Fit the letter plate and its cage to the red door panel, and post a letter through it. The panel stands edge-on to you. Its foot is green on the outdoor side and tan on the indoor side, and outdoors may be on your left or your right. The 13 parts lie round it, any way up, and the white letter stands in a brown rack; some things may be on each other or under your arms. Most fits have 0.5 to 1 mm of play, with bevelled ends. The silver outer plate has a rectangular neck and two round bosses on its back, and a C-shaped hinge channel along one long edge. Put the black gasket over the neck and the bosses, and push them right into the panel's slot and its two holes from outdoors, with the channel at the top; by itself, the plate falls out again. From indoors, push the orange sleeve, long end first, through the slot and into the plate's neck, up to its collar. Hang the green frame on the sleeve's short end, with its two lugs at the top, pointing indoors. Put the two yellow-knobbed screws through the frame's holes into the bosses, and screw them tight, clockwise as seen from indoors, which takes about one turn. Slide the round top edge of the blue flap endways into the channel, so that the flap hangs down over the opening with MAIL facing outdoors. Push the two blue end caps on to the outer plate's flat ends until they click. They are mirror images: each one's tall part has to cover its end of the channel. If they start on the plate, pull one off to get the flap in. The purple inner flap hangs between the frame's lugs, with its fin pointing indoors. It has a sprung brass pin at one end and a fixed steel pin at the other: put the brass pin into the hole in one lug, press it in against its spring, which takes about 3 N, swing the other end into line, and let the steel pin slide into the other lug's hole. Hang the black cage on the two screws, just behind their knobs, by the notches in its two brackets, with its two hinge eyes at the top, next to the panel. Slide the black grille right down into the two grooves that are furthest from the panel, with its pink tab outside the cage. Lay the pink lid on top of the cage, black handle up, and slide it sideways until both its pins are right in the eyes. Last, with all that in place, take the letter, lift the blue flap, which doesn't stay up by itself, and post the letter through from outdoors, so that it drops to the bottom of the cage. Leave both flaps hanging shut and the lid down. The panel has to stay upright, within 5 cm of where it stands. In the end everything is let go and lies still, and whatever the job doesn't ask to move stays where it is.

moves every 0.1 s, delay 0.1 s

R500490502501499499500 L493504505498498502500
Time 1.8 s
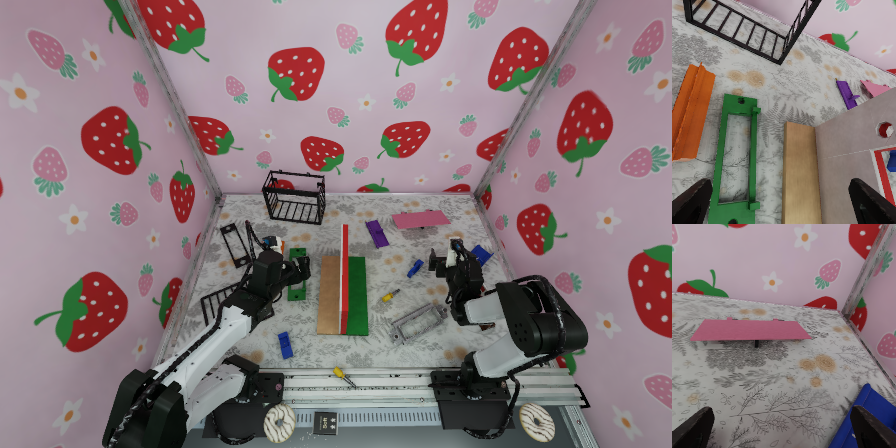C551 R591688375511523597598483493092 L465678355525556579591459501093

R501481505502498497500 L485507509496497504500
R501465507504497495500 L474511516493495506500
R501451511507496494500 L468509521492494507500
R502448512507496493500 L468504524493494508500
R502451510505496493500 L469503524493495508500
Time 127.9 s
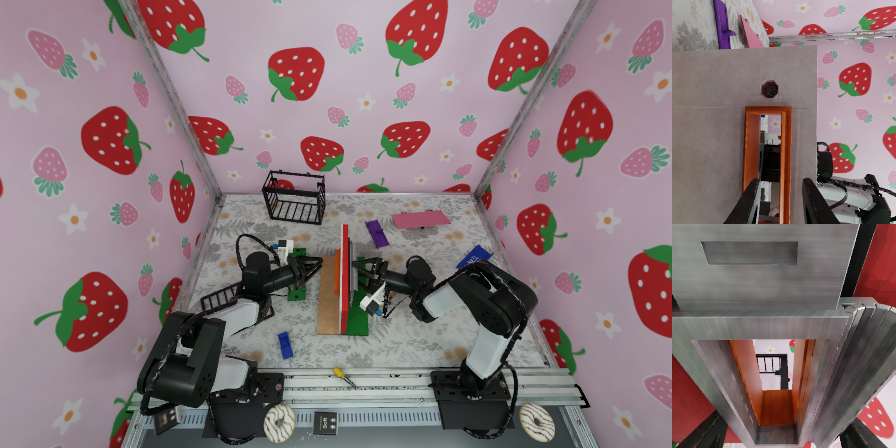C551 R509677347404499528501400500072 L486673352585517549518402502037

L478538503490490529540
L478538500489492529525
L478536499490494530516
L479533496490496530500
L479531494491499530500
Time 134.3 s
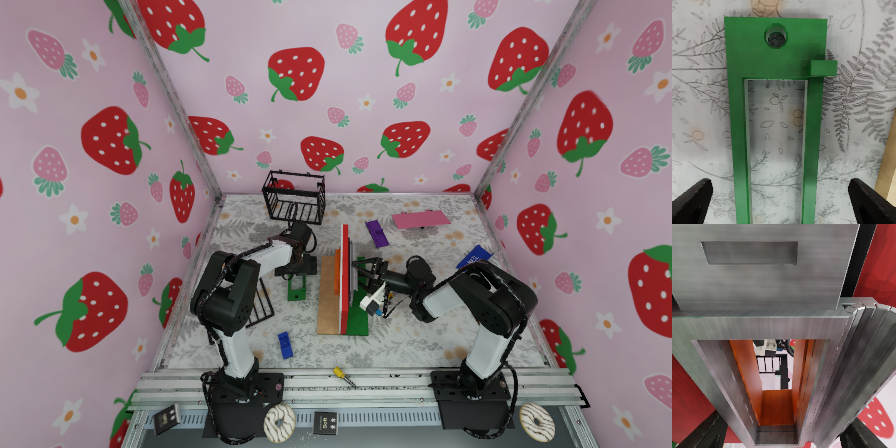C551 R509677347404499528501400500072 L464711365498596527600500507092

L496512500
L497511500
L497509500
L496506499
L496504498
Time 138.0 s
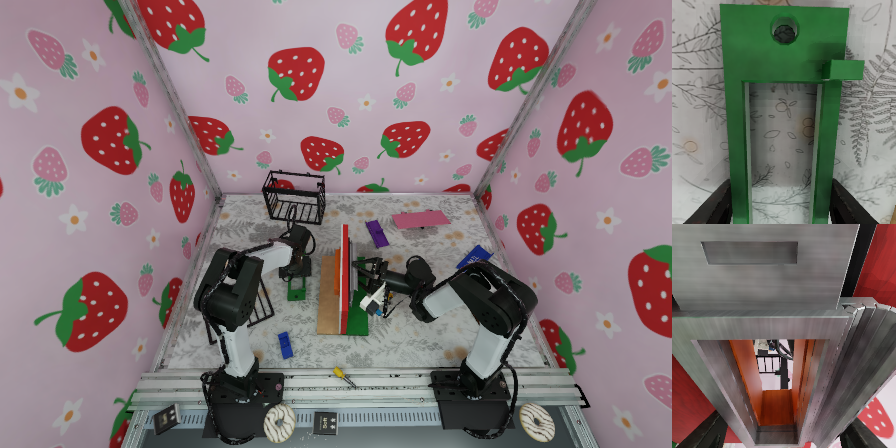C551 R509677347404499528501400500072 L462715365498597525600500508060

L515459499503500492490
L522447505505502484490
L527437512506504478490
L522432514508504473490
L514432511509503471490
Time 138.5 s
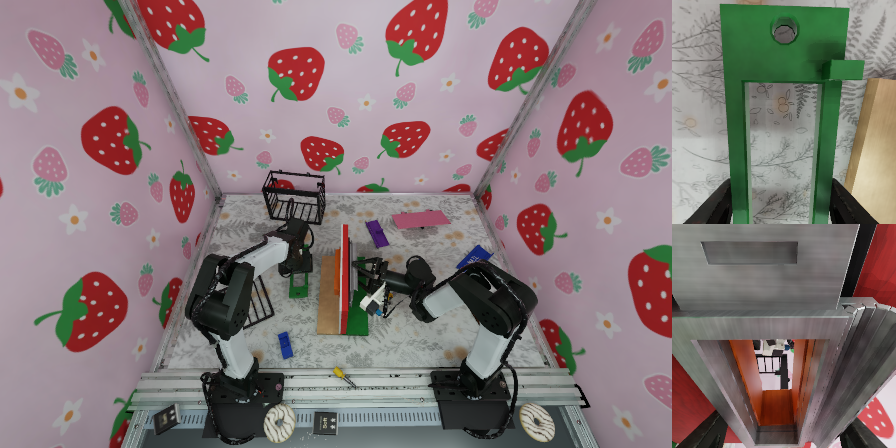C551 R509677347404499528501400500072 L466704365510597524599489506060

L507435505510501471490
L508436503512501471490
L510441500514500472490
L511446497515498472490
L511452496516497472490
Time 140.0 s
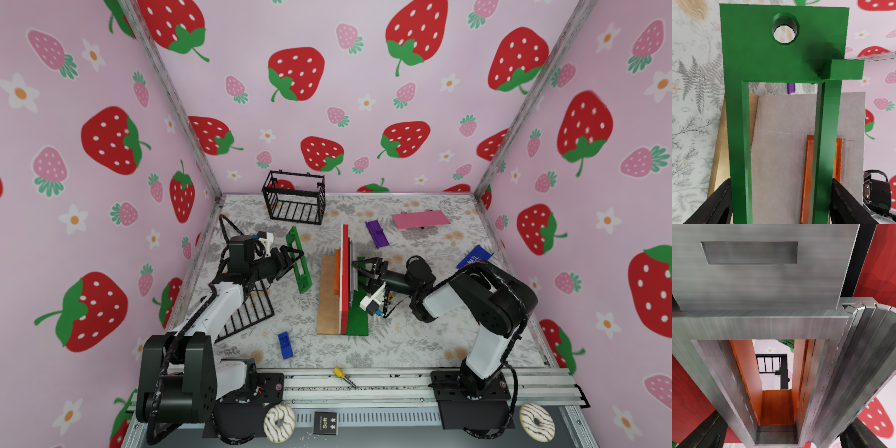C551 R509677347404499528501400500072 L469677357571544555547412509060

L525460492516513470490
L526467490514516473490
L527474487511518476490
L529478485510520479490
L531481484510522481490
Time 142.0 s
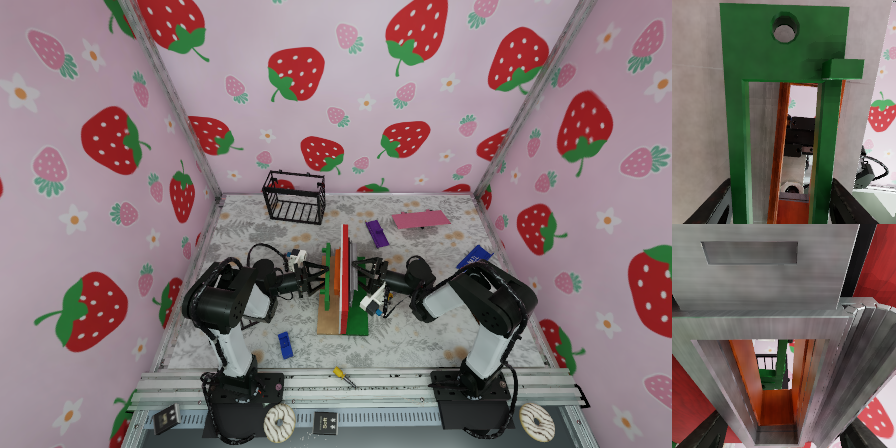C551 R509677347404499528501400500072 L492683347597504526502400509060

L504483504509501498490
L504483504509501498490
L504483504509501498490
L504483504509501498490
L504483504509501498490
L504483504509501498490
L504484503509501498490
L502486502507501498490
L501490500505501498490
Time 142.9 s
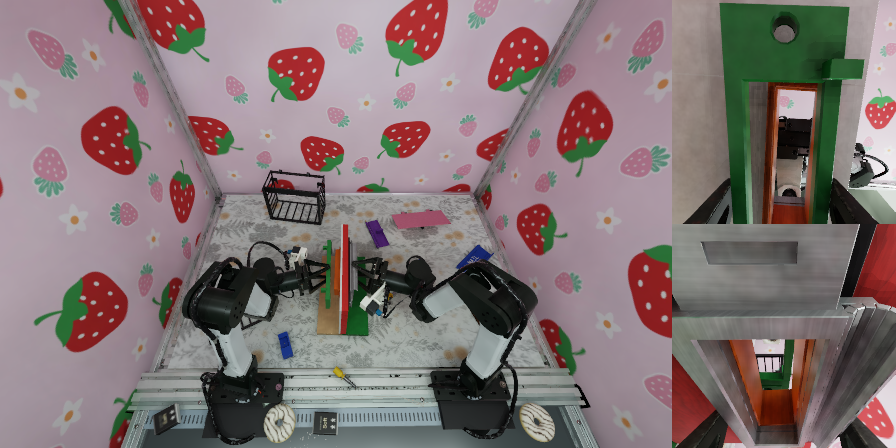C551 R509677347404499528501400500072 L493681348597502525501400504060

L501492500504500499490
L501494500503500499490
L500495500
L500495500
L500495500
L500495500
L500495500
L500495500
L500495500
L500495500
L500495500
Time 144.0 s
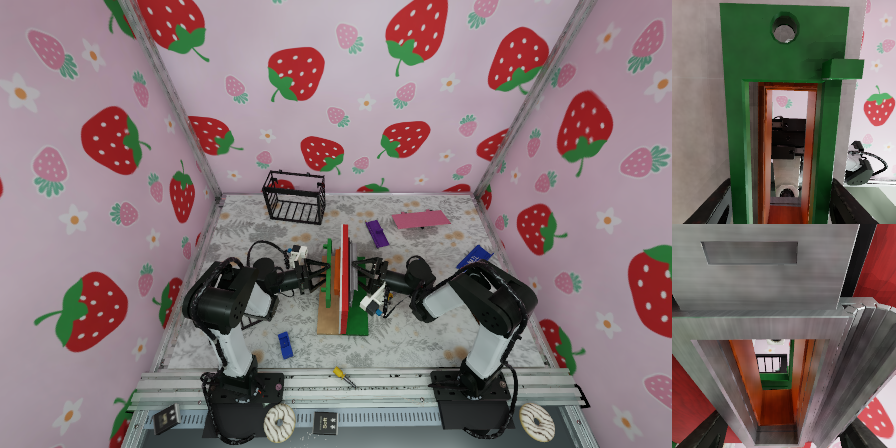C551 R509677347404499528501400500072 L493680348597501525500400502060

L500496500
L500497500
L500498500
L500498500
hold
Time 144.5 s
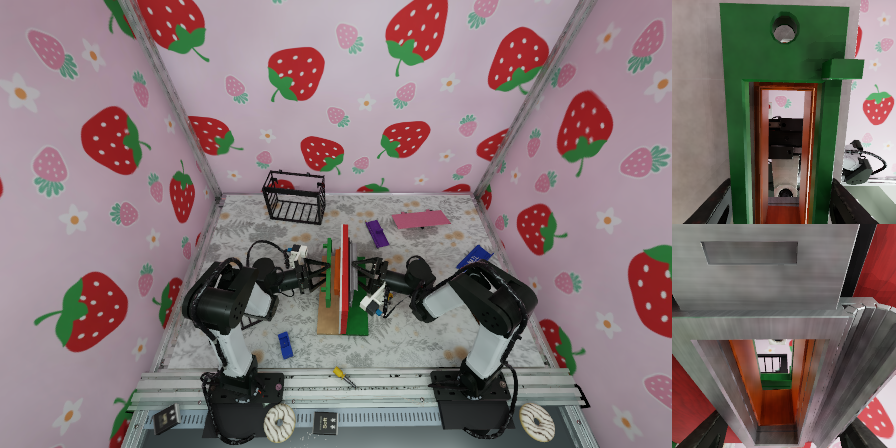C551 R509677347404499528501400500072 L493679348597500525500400501060

L502498499501501500490
L504497497501502500490
L505497497
L506497498
L504498499
L503499500
hold
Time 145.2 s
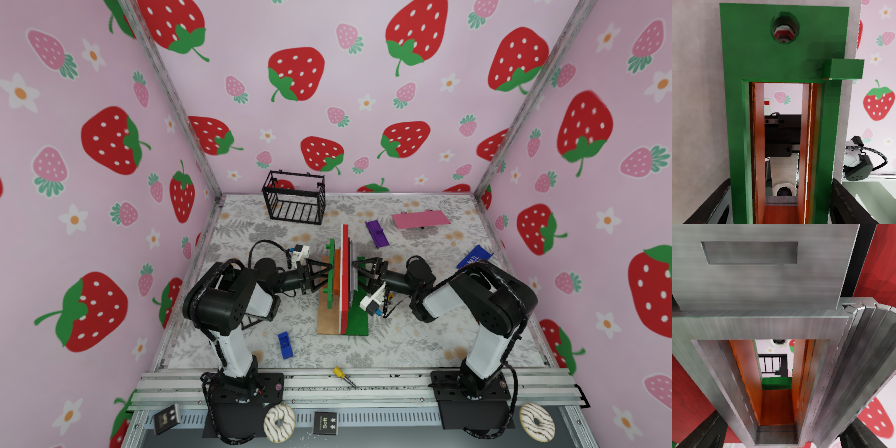C551 R509677347404499528501400500072 L494678347597500523500400500060

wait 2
L501500502
L503500502
L502501502
L502502501
L500503501
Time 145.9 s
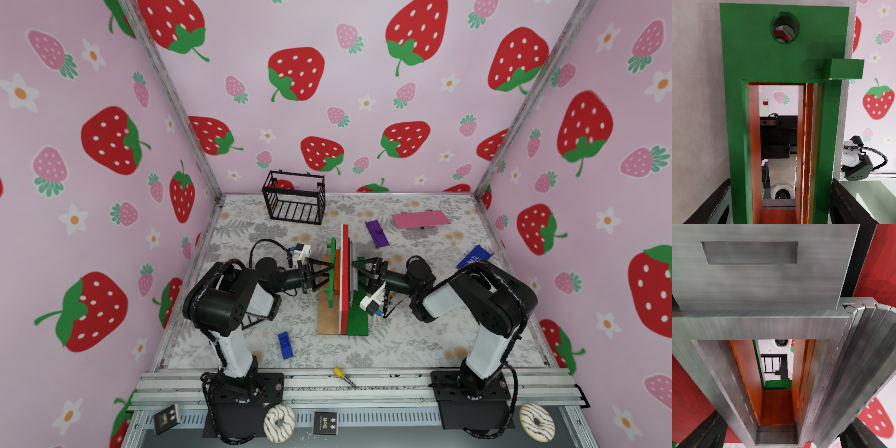C551 R509677347404499528501400500072 L495678347597499523499400499060

L500503500
L500503500
L500503500
L500503500
L500503500
L500503500
L500502500
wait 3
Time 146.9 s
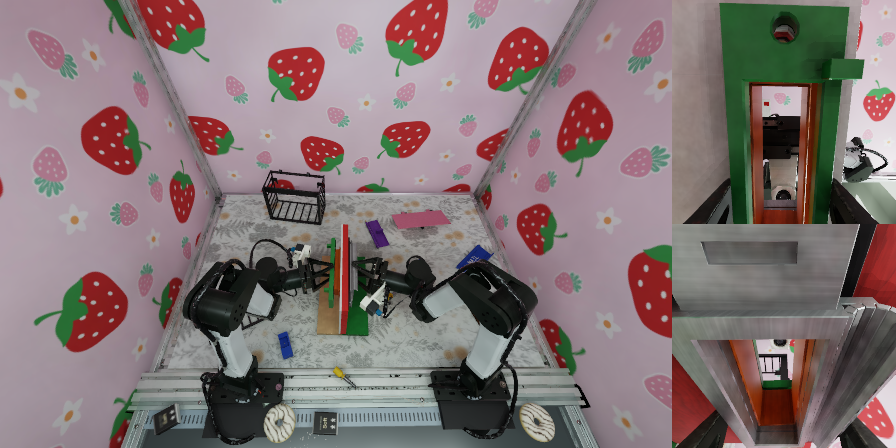C551 R509677347404499528501400500072 L495678347597500523500400500060

hold
L501500500
L502500500
L503500500
L503500500
L503500501
L503500501
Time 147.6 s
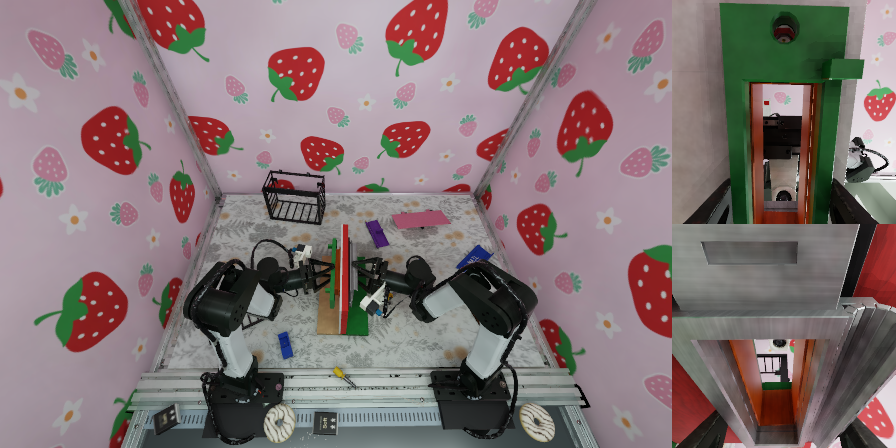C551 R509677347404499528501400500072 L496678347597500523500400501060

L503500501
L503500501
L503500501
L504500501
L506500501
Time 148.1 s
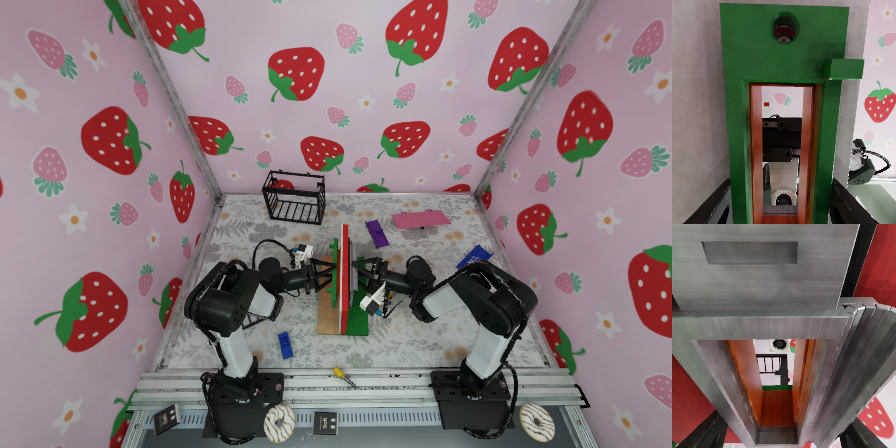C551 R509677347404499528501400500072 L497678347597500524500400501060

L508500501
L506500501
L504500501
hold
hold
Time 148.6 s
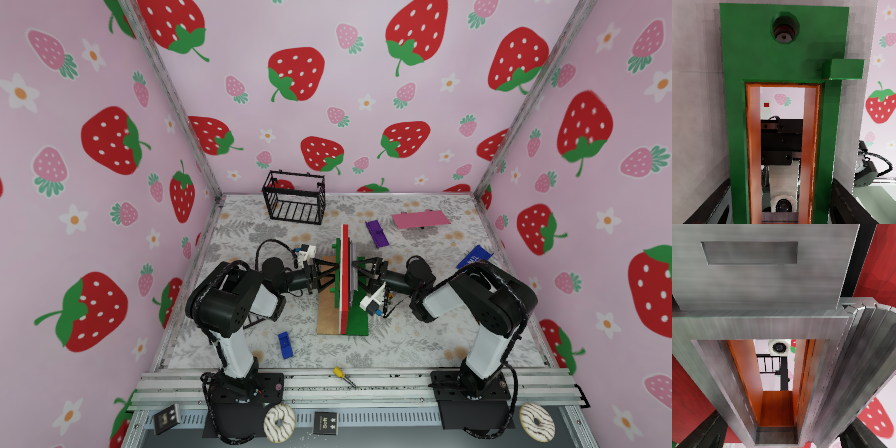C551 R509677347404499528501400500072 L499678347597500524500400501060

L501504501498500501531
L501508502496499502531
L501508502496499501527
L500508501496499501500
L500507501497499501500
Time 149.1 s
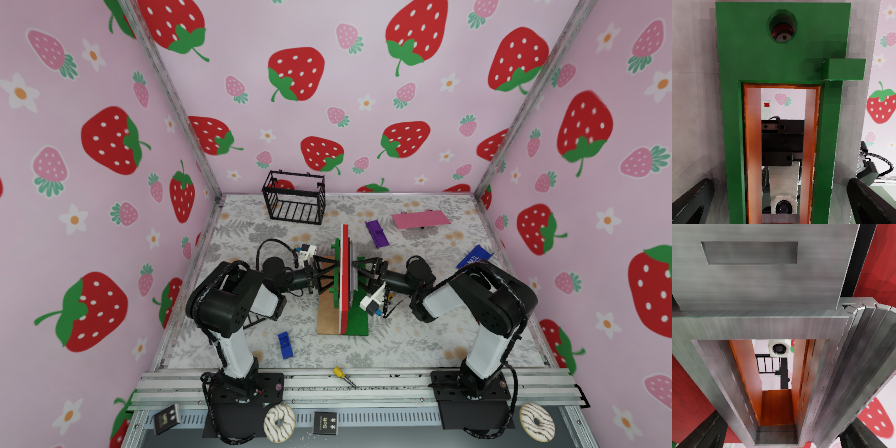C551 R509677347404499528501400500072 L500678347597500524500400501090

L500507501497499501500
L495507500497499501500
L490508499496499501500
L484508497496499501500
L481508495496500501500
L482507492497501501500
L486506490497502501500
L488506489497502501500
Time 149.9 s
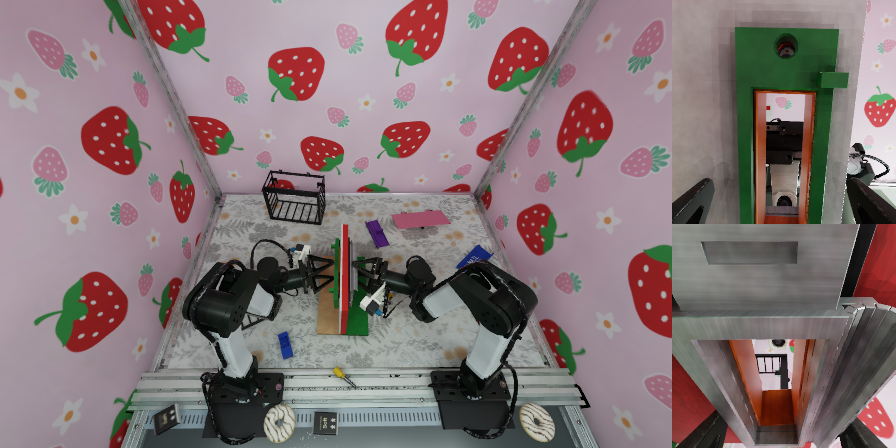C551 R509677347404499528501400500072 L495678348597501526500400501090

L488507490497502501500
L488508490496502501500
L488508490496502501500
L490508490496502501500
L492507491496501501500
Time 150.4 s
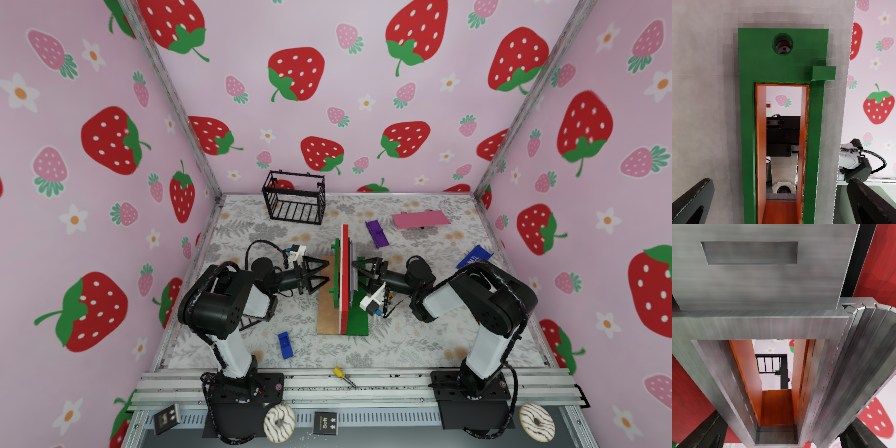C551 R509677347404499528501400500072 L492678347597501525501400501090

L495508492496501501500
L496508492496501501500
L496508493496501501500
L496508493496501501500
L496508493496501501500
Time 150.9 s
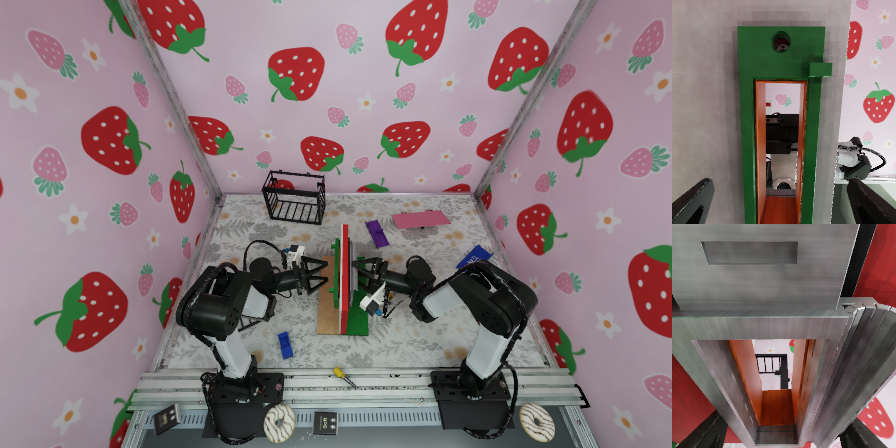C551 R509677347404499528501400500072 L491678347597501525501400501090

L496508493496501501500
L496508493496501501500
L496508494496501501500
L496508494496501501500
L496507494496501500500
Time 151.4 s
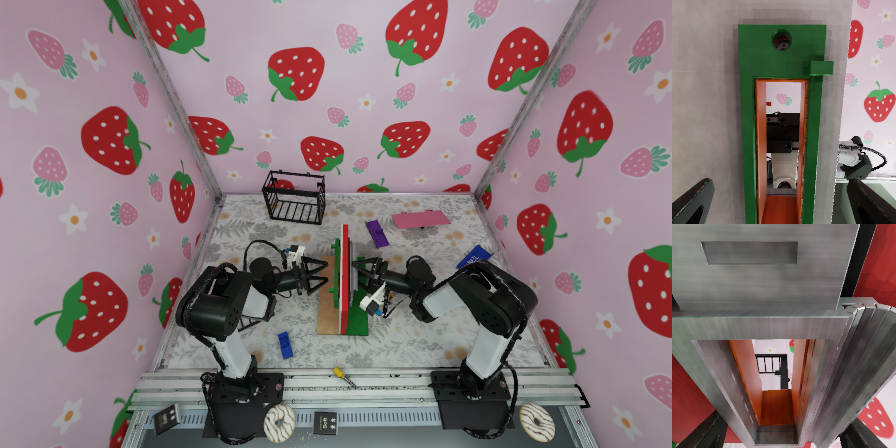C551 R509677347404499528501400500072 L491678346597501524501400501090

L496507494496500500500
L496507494496500500500
L496507494496500500500
L496507495496500500500
L496506495496500500500
L497506496496500500500
L497505496497501500500
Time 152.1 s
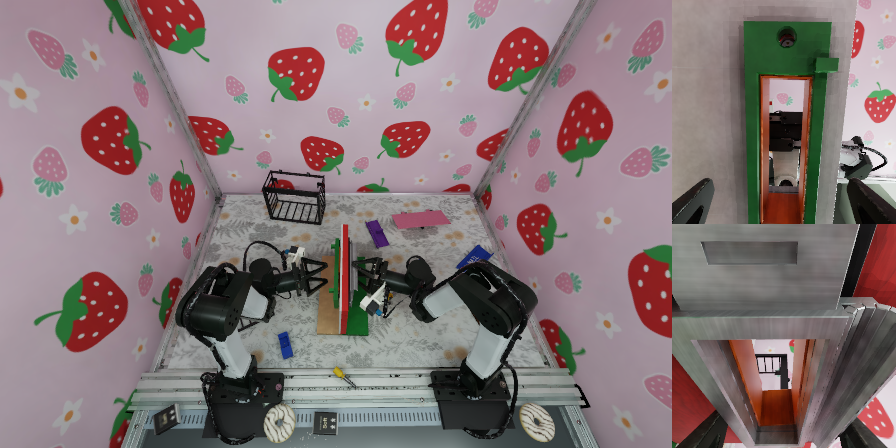C551 R509677347404499528501400500072 L491679346597502525501400501090

L497505496497501500500
L497505496497501500500
L498505496497500500500
L498505496497500500500
L498504497
L498503498
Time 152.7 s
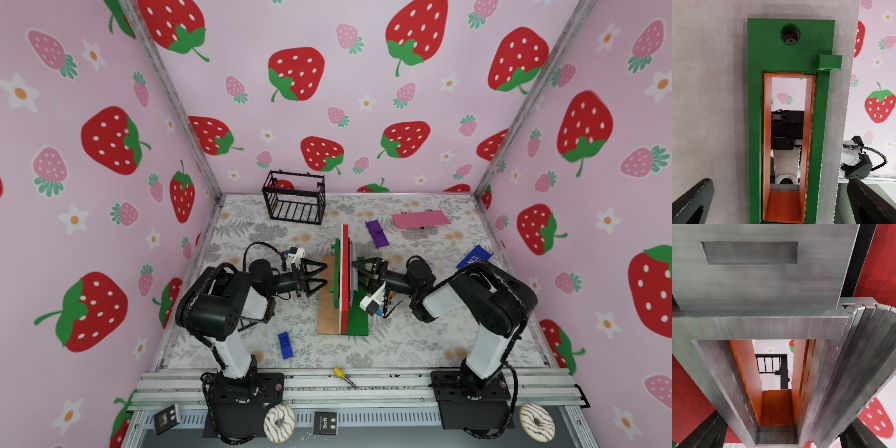C551 R509677347404499528501400500072 L491679345597502524501400502090

L498503498
L494496496501500501500
L490488494504500502500
L484476487511500503500
L481471480516501505500
L483476472518502507500
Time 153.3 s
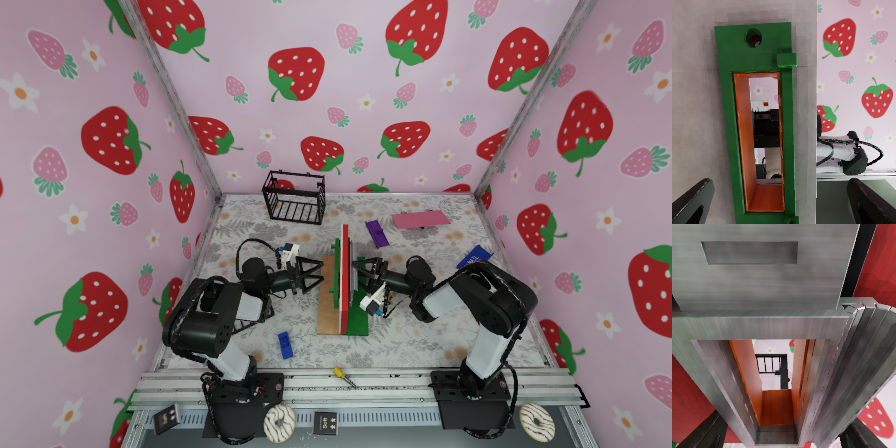C551 R509677347404499528501400500072 L487672344597500526502400492090

L486482468518504509500
L492492464516507510500
L495499464514508510500
L500505463513510510468
L503505464514512509468
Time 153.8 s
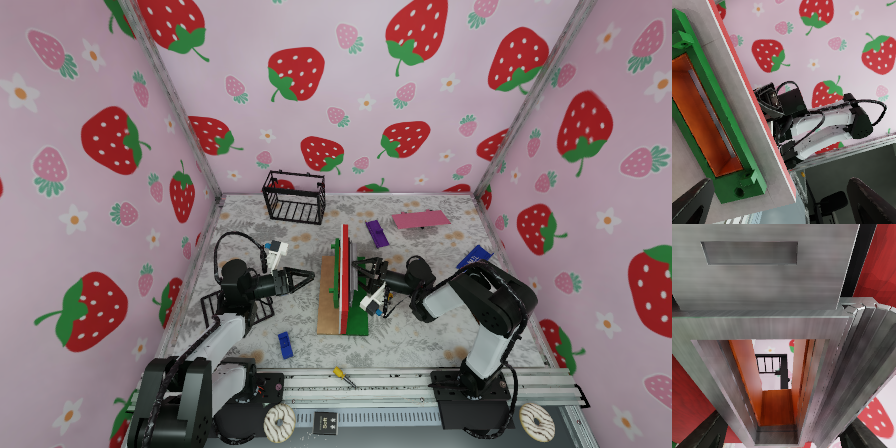C551 R509677347404499528501400500072 L482660332597502523511409460083

L506504463515513508482
L508502461516515508500
L510505460516516507500
L512506459516517507500
L511511458515518506500
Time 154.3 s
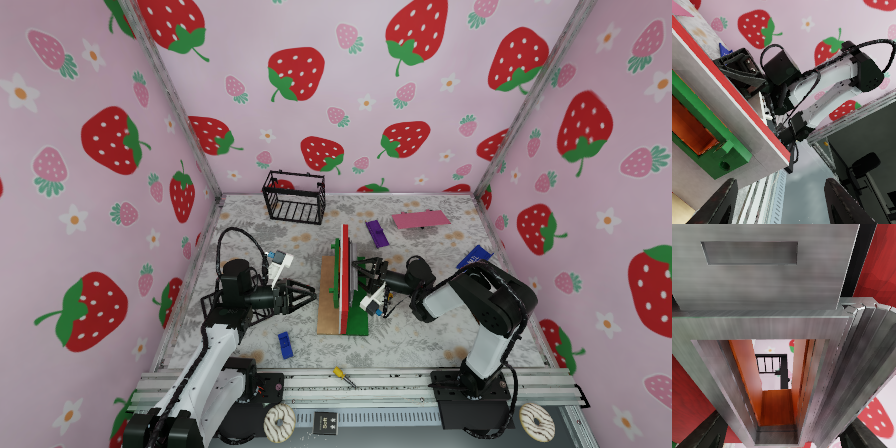C551 R509677347404499528501400500072 L485659320599508510513424436059

L510513458515518506500
L507515460515518507500
L506517460516518507500
L503520463516518508500
L502524464516518509500
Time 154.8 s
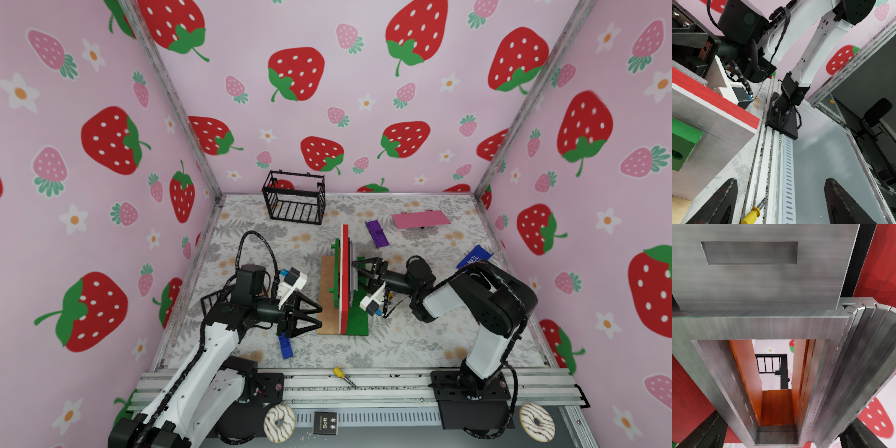C551 R509677347404499528501400500072 L489663306598517491502442419059

L499526466516518509500
L497527467516519509500
L494527470516519508500
L492527472516520507500
L491529474516521506500
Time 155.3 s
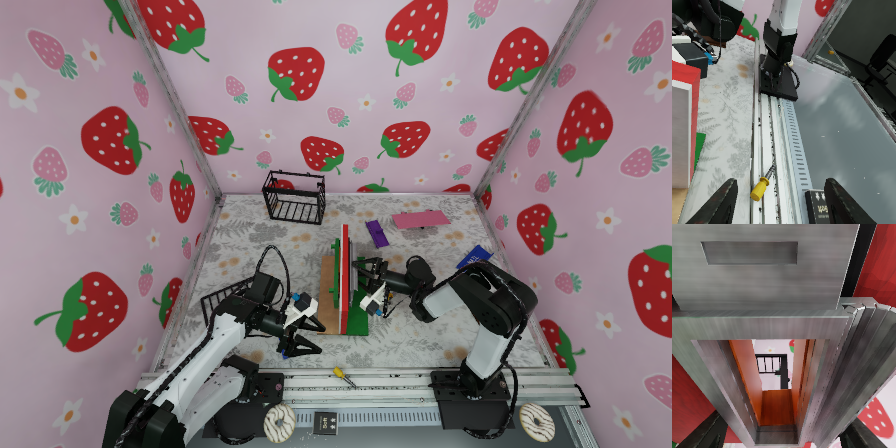C551 R509677347404499528501400500072 L489673296592531474488460409059

L490529475516522505500
L490531478516523504500
L489533480515523504500
L490538485514523502500
L491541488514523500500
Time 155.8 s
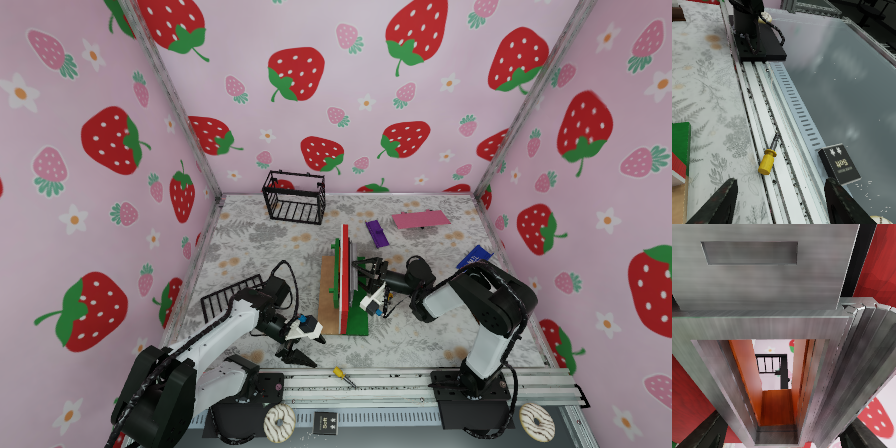C551 R509677347404499528501400500072 L488685291581544461466480408059

L497543496512521498500
L501540501511518496500
L504534505509515495500
L504524504507511495500
L507517502505508496500
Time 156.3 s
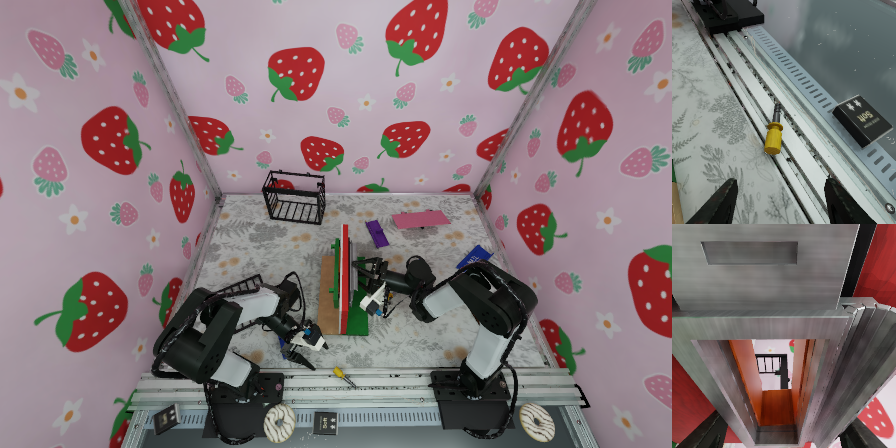C551 R509677347404499528501400500072 L488702293572549451447494416059

L509512498502505497500
L509511495499504499500
L507509493496502500500
L505508491494501501500
L503506489492500502500
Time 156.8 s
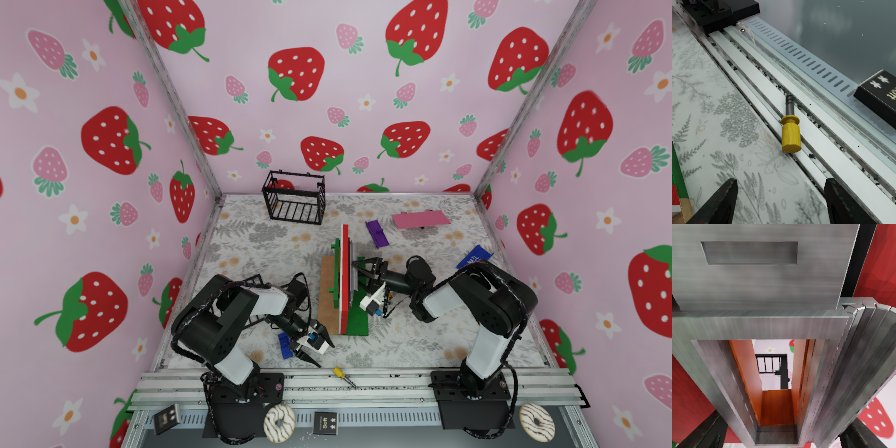C551 R509677347404499528501400500072 L492707295571551451440506420059

L502505485491499503500
L502505483490499503500
L502503482490499503500
L500501486490499503500
L498499487490499503500
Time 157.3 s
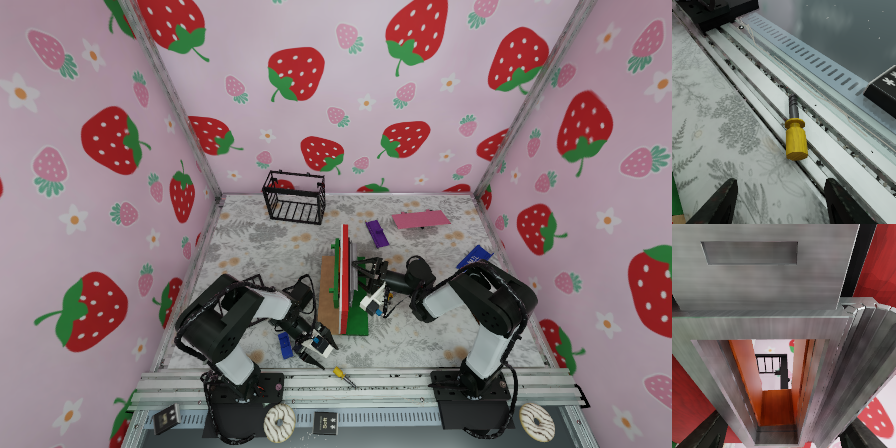C551 R509677347404499528501400500072 L494709294571551451440508421059

L496499488490499502500
L496499487490499502500
L495499486490499503500
L495498486489499503500
L495498486489499503500
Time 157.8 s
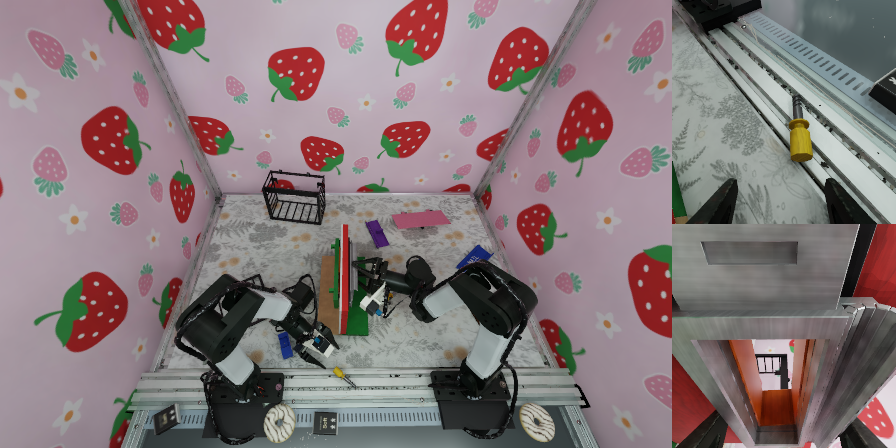C551 R509677347404499528501400500072 L495710295571551452440509420059

L495498486489500503500
L495498486489500503500
L495498486489500503500
L495498486489500503500
L495498486489500503500
L495498486489500503500
L495498486489500503500
L495498486489500503500
L496497487490500502500
L497497489492500501500
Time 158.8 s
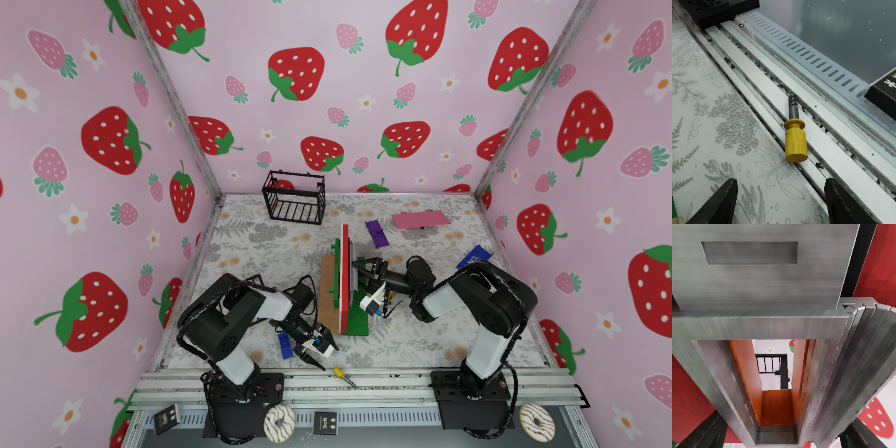C551 R509677347404499528501400500072 L494710294570551450440505420059

L498497492494500501500
L498498494496500501500
L498498494496500501500
L498498495496499501500
L499498495497499500500
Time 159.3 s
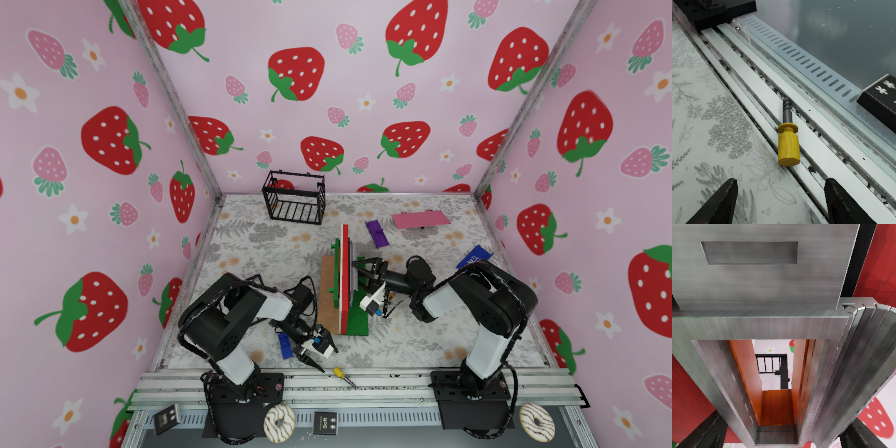C551 R509677347404499528501400500072 L494710292570550449440502420059

L499498495497500500500
L499498495
L499498496
L499498497
L501499495
L503501494
L504502493
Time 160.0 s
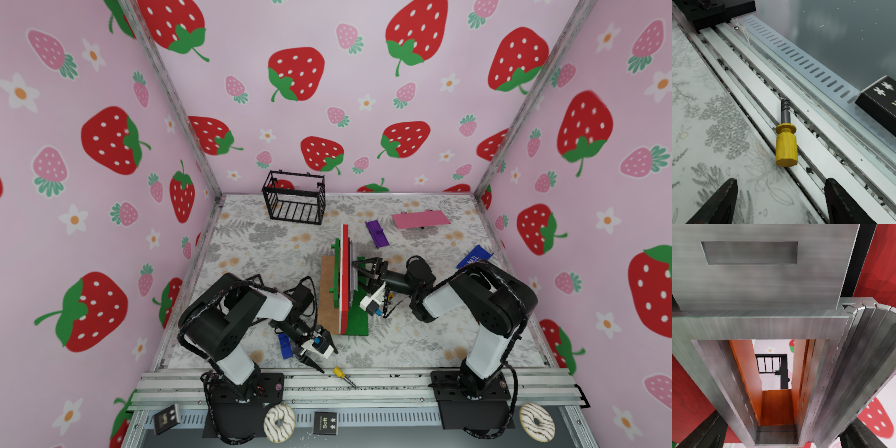C551 R509677347404499528501400500072 L494710292570550448440501420059

L505503494
L506504494
L507504495
L507504495
L507503497
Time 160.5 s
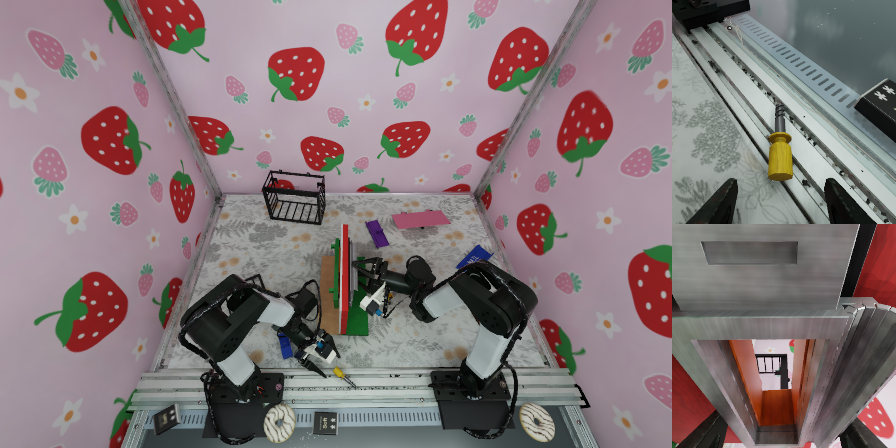C551 R509677347404499528501400500072 L496711289569549447439500421059

L507503497
L507503497
L507503496
L507503496
L507503496
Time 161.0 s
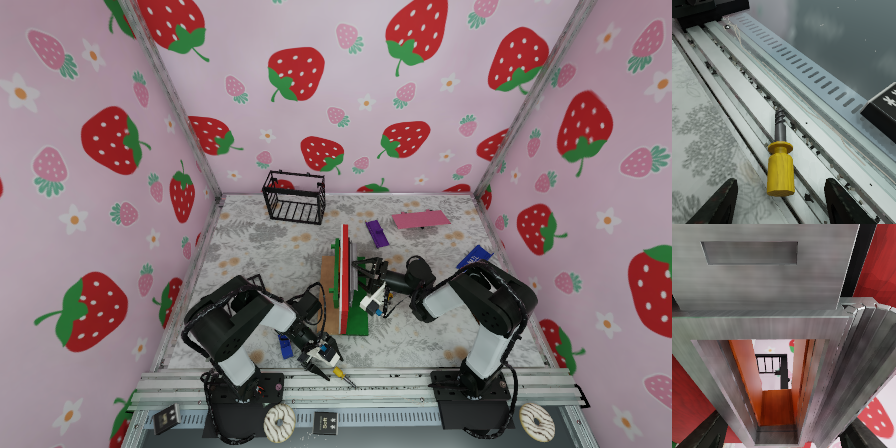C551 R509677347404499528501400500072 L498713288569549447439500420059

L507504497
L507504497
L507503498
L505502499
L504501501
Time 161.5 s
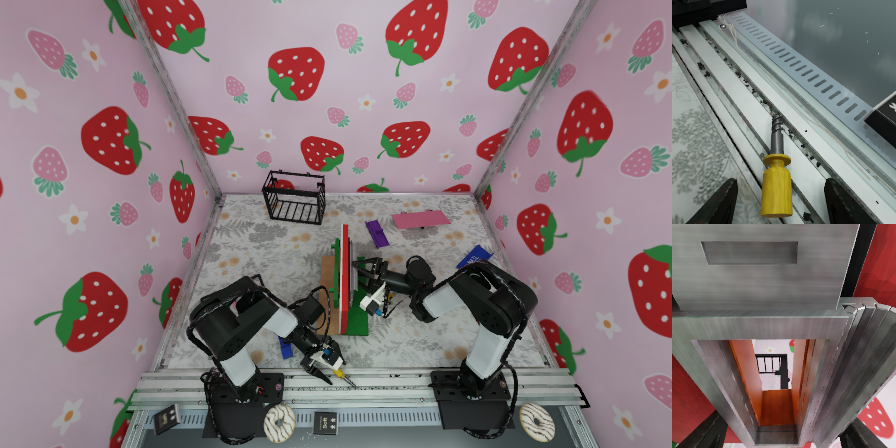C551 R509677347404499528501400500072 L500714285569549447440498420059

L502501501
hold
hold
hold
L500501500501500500460
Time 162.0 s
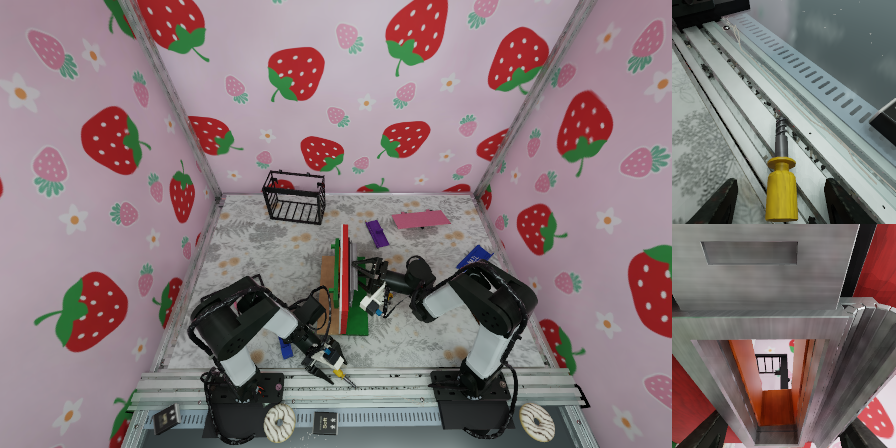C551 R509677347404499528501400500072 L500714286570548447440499420059

L500500500501500500460
L500501500501500500471
L500500500501500500491
L500500500501500500493
L500500500501500500493
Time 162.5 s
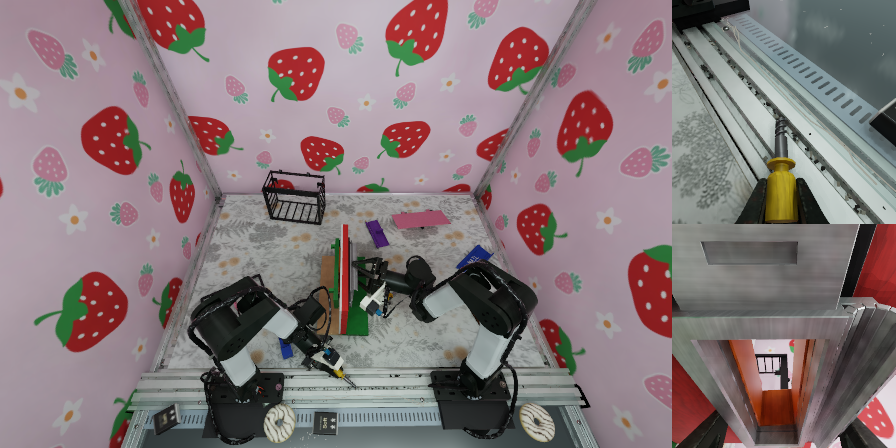C551 R509677347404499528501400500072 L501714286570548447440499420018

L500501500501500500493
L500492501
L499484500
L497472504501498500490
L495464508501496500490
L485459519502489500490
L474456528502482501490
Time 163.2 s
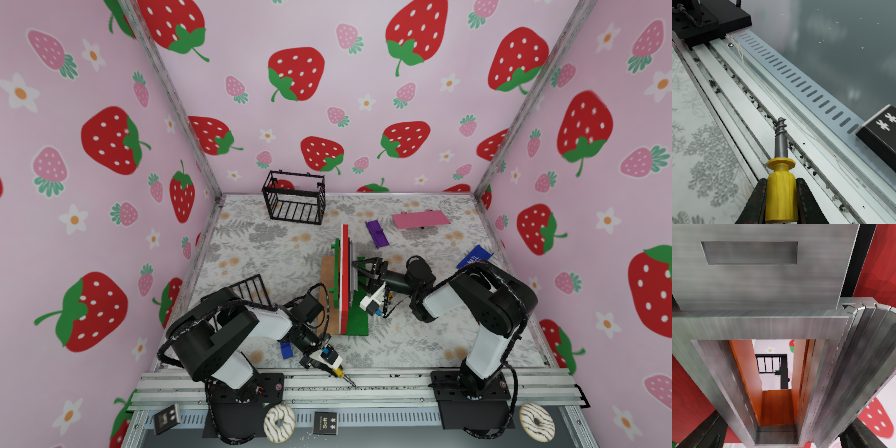C551 R509677347404499528501400500072 L499705287573548451443502418018

L465456532500479501490
L462457529497479501490
L461458529492481501490
L462457529488482500490
L463456530490483498490
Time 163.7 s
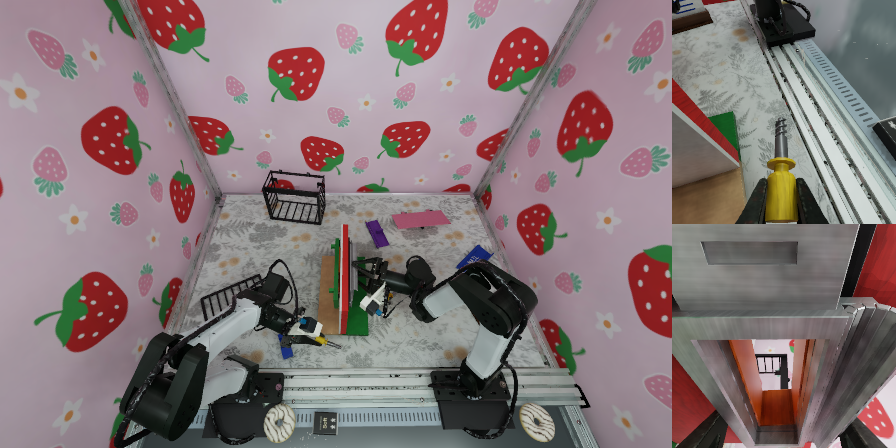C551 R509677347404499528501400500072 L487691304584549477472503404018

L463457529493483497490
L475469526496487494490
L488480523498492492490
L497490519498496491490
L500492520500496491490
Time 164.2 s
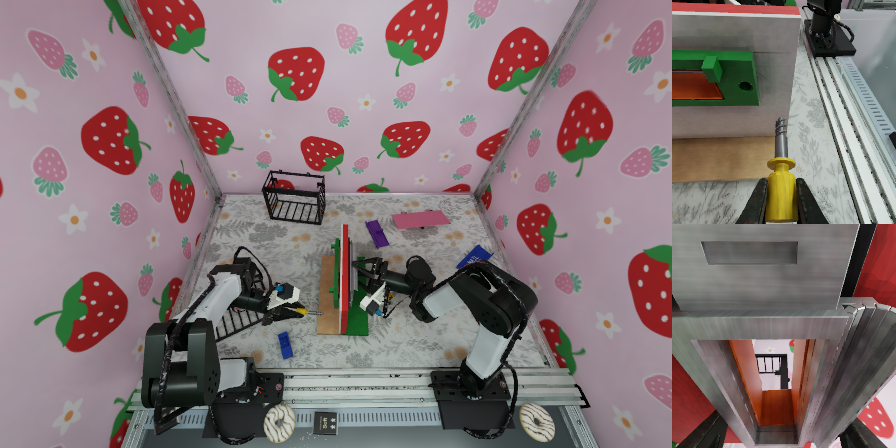C551 R509677347404499528501400500072 L475681318589544492493496400018

L499490519502496493490
L504490517504497494490
L507490514504497495490
L509492512503498496490
L510492510502498496490
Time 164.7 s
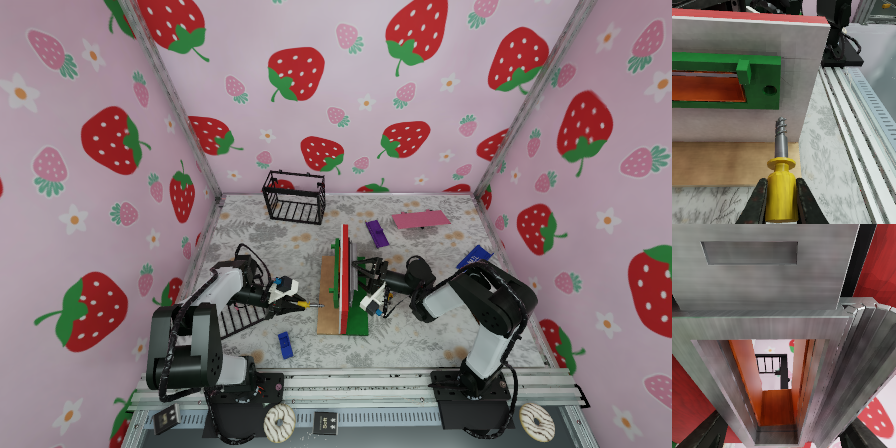C551 R509677347404499528501400500072 L476681323592540495496497400018

L507493506502498497490
L507493504502498497490
L508493501501498497490
L509493500
L507493501
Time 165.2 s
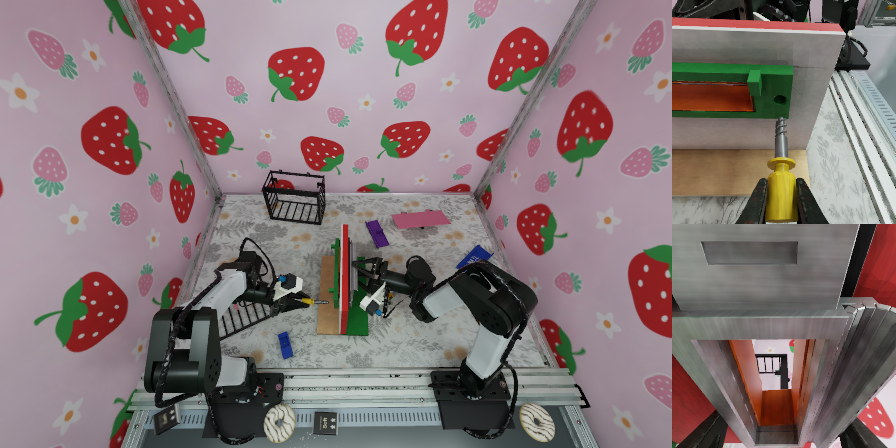C551 R509677347404499528501400500072 L479681324592539497497498400018

L504494502
L502494501
L501494500
L501494499
L501494499
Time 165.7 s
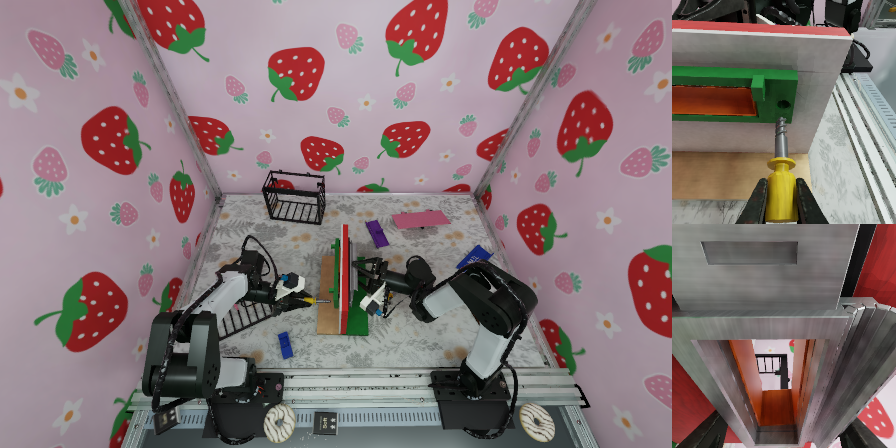C551 R509677347404499528501400500072 L480681325592539498498498400018

L501494499
L501494499
L501494498
L501494498
L501494498
L501494499
L501493499
L501494499
L501495499
L501495499
L501496499
L501496499
L501496499
L501496498
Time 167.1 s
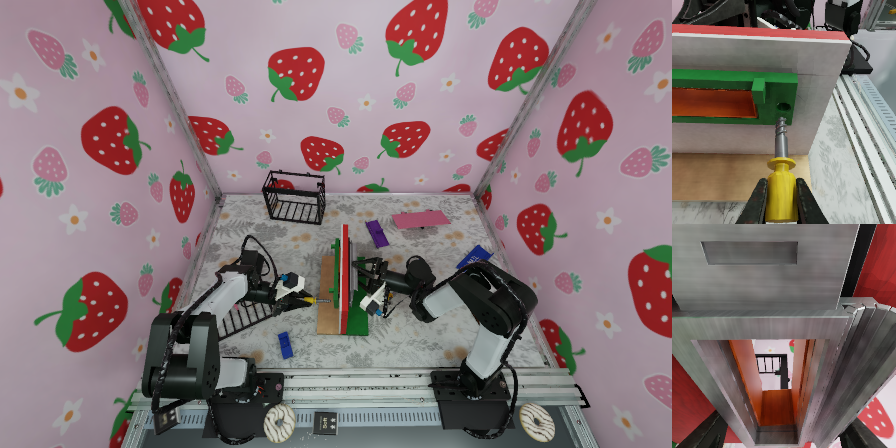C551 R509677347404499528501400500072 L480680325593538498499498400018

L501496498
L500496499
L500497499
L500497499
L500497499
L502498500501501499490
L504498500501502498490
L505498500501502498490
L505499500
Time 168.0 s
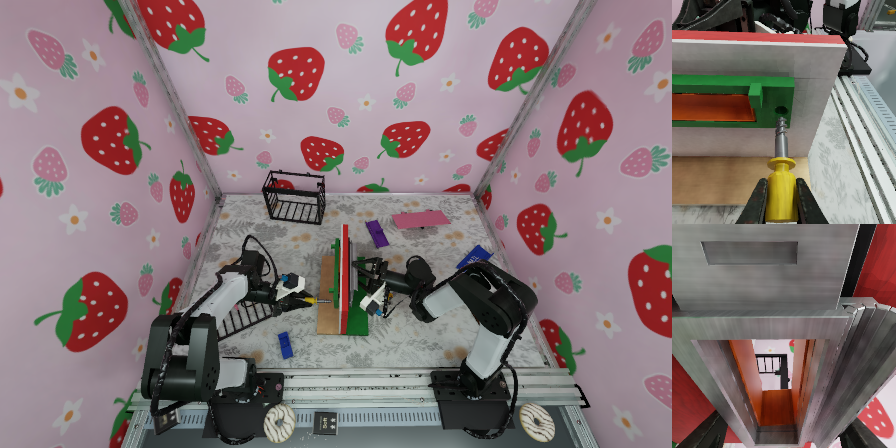C551 R509677347404499528501400500072 L481680325593537497497499400018

L503499501
hold
hold
hold
hold
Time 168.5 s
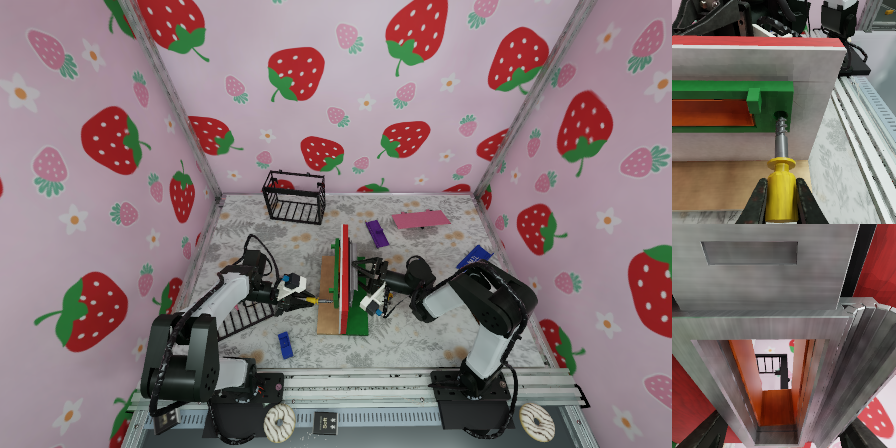C551 R509677347404499528501400500072 L482680325593536497497500400018

L501500500
L502500500
L502500500
L502500500
hold
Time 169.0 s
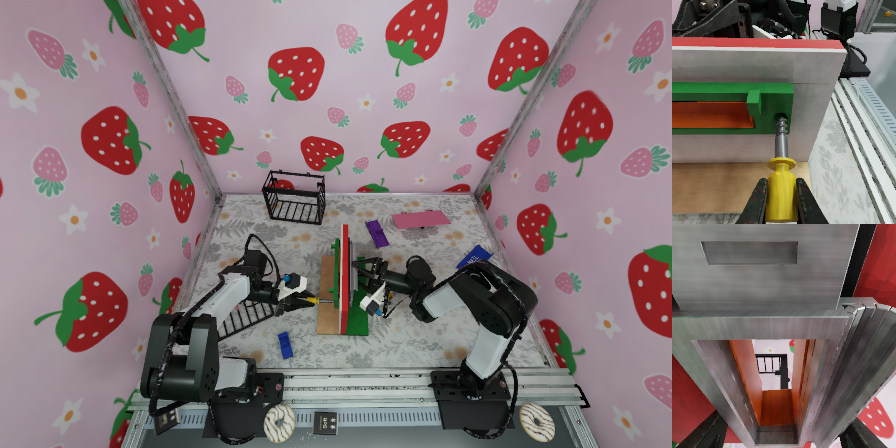C551 R509677347404499528501400500072 L482680325593536497497500400018

hold
hold
hold
L501499500
hold
